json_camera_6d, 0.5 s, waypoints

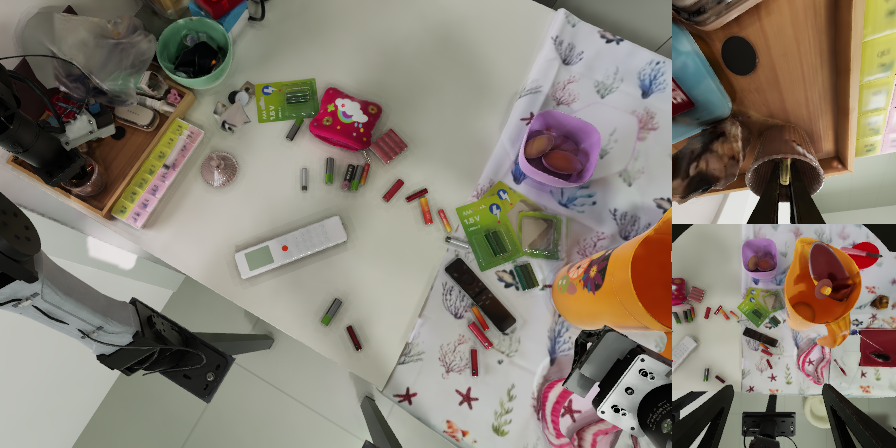R 294 141 432, 21 -16 96, 88 47 -12, 92. L -455 -92 762, 2 26 97, 71 67 -20, 11. Camera 758, 0 -26 -97
{"right": {"position": [0.294, 0.141, 0.432], "rotation": [0.430, -0.870, -0.241, 0.877, 0.466, -0.117], "gripper": 0.092}, "left": {"position": [-0.455, -0.092, 0.762], "rotation": [0.700, -0.694, 0.169, 0.714, 0.673, -0.195], "gripper": 0.011}}

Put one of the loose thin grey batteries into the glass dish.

{"right": {"position": [0.294, 0.141, 0.432], "rotation": [0.429, -0.870, -0.241, 0.877, 0.465, -0.117], "gripper": 0.092}, "left": {"position": [-0.456, -0.090, 0.767], "rotation": [0.700, -0.694, 0.168, 0.714, 0.670, -0.204], "gripper": 0.016}}
